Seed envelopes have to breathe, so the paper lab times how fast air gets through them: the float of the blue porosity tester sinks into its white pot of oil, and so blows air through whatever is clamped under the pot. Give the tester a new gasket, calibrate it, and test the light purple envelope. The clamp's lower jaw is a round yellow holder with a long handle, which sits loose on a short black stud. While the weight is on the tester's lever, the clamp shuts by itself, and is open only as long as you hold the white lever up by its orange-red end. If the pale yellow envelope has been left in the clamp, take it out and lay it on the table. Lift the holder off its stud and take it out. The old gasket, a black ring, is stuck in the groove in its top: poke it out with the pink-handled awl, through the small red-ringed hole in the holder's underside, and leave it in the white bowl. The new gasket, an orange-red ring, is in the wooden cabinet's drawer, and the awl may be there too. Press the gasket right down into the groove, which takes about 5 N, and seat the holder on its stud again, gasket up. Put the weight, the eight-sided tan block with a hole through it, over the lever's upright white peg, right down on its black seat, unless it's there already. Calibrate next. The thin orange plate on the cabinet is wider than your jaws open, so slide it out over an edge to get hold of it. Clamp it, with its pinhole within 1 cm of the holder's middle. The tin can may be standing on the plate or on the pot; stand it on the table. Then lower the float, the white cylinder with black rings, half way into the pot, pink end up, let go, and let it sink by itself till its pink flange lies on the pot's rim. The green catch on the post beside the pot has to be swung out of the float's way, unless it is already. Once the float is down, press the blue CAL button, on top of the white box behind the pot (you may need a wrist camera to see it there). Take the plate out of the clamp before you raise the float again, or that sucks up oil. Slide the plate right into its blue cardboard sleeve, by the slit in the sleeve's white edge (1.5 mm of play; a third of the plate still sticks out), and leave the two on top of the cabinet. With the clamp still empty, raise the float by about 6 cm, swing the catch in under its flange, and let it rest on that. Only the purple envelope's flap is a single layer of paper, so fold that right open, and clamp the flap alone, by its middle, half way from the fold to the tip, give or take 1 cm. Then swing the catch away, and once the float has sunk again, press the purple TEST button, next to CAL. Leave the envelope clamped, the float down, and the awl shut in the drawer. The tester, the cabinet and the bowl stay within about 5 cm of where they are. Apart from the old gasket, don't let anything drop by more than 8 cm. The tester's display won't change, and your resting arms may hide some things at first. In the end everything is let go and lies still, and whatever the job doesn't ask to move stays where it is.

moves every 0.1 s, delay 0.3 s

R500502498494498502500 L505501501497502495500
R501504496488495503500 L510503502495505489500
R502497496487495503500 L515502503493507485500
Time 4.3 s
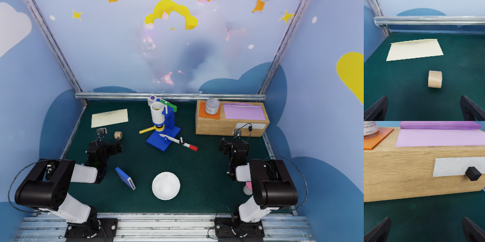C551 R574696380521538590598496479094 L413696379487534593599504513095

R503487498490494503500 L518497506494508482500
R500487498490493503500 L522490509494509479492
R499489497490492503500 L524487510494510477492
R499484501493488502495 L526484511493511475491
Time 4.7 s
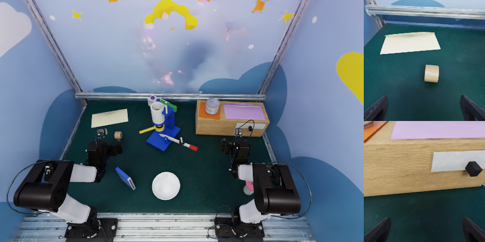C551 R575696379519546587598497481094 L415699378492541591599497510095

R500477505496484502495 L527483510493511474495
R513484508497486501475 L525489508492510476492
R524492509497489501477 L522493506492509479495
R531503508496492501488 L520496506492509481500
